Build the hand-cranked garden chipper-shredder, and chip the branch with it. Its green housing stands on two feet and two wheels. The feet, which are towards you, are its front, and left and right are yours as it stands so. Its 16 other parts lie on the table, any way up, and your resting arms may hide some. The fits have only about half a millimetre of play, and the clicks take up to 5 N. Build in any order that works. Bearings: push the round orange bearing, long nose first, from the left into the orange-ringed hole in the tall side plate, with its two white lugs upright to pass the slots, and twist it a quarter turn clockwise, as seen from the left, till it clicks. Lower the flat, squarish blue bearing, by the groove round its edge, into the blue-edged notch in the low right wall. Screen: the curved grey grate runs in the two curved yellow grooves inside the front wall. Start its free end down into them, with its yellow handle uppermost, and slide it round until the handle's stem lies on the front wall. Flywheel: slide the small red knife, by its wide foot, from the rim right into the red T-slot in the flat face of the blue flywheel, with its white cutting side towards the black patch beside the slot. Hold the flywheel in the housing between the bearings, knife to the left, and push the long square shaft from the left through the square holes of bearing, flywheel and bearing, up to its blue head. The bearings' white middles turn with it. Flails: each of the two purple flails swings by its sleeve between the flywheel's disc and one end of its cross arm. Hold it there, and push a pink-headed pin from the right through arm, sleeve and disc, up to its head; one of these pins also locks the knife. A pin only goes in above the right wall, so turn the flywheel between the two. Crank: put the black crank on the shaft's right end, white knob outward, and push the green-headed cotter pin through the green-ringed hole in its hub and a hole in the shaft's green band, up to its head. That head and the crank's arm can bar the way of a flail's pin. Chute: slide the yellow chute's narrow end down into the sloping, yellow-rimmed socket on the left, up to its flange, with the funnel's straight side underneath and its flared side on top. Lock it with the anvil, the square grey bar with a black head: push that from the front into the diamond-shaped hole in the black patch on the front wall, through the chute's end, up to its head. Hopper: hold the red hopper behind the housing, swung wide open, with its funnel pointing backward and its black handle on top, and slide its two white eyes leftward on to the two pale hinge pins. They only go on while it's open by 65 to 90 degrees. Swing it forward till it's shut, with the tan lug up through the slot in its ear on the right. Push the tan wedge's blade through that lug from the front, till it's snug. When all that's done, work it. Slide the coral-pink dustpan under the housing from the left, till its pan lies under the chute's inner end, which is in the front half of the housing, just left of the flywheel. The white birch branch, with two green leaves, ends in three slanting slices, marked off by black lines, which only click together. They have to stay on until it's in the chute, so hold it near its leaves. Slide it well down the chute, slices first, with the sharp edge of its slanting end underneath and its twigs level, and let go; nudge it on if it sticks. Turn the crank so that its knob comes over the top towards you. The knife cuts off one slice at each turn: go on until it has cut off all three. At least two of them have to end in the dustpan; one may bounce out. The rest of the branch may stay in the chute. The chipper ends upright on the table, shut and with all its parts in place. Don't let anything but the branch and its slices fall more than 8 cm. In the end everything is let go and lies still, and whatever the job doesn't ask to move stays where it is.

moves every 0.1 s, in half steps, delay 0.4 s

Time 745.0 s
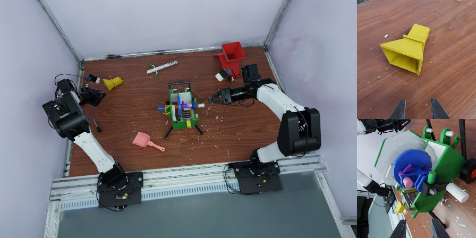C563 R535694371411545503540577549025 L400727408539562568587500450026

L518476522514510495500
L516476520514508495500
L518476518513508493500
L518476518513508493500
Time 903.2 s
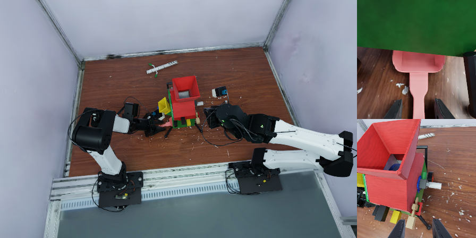C563 R530681355458553574591522535028 L483735362581554522526501404034

L502496500
L502496502
L500496502
L500496502
L484486497
L467474493
L453466490498496500500
L447466487496496500500
L445454491490486503500
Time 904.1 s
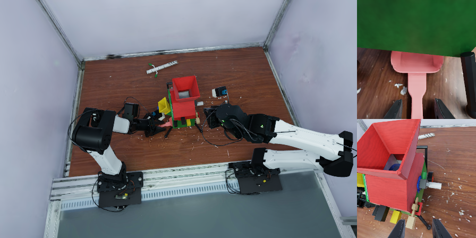C563 R530681355458553574591522535028 L483735362581554522526500403034

L438438498484478505500
L443416527479468506500
L447410547475462506500
L462420567469458507500
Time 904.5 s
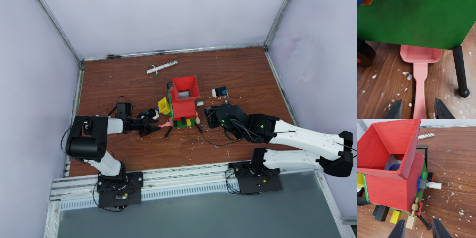C563 R530681355458553574591522535028 L475729361580554526531500405034

L469430578465456509500
L478448582467458509500
L484462583469460507500
L489482575469464507500
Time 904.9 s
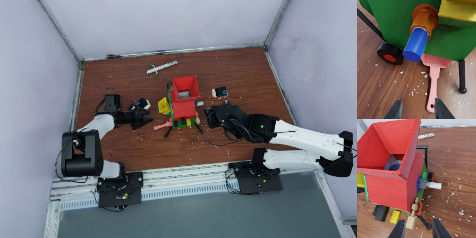C563 R530681355458553574591522535028 L468712369576555536544497410034

L491488577473464508500
L492484586477464508500
L494484590481466508500
L493490594481466508500
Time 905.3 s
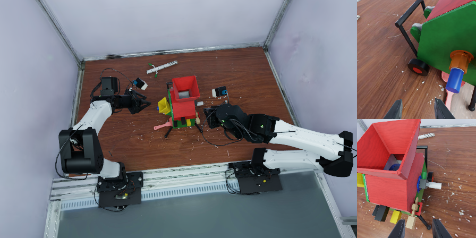C563 R530681355458553574591522535028 L466702382568560541558489420034

L493494596481464508500
L495500594483466509500
L495504596483466509500
L495508598483464509500
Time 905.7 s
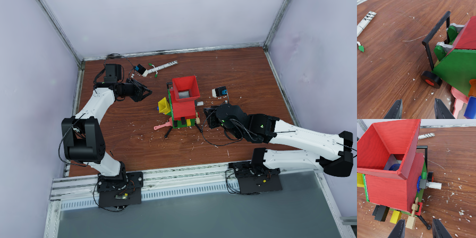C563 R530681355458553574591522535028 L467697395562565545568484429034

L493510596483464511500
L493516596483464511500
L491522596483464511500
L490526591483466509500
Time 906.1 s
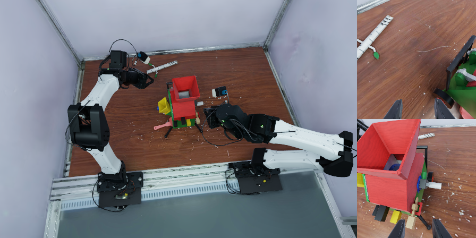C563 R530681355458553574591522535028 L468695407556568547576481438034

L488532583483466509500
L487532573485468511500
L488530563485470511500
L488528549487476509500
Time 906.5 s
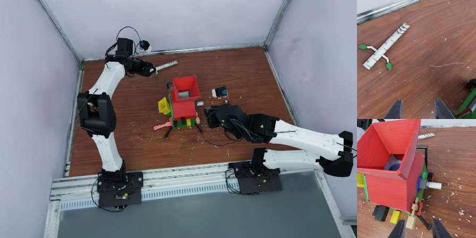C563 R530681355458553574591522535028 L469695424547573550585479452034

L486528539489478509500
L485530533489480509500
L487528531491482509500
L489528529493484507500
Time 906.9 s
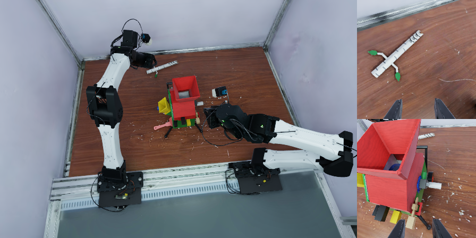C563 R530681355458553574591522535028 L469697434540576551590478462034

L490528527493486507500
L490526523493488507500
L490524525495488508500
L490526523493488507500
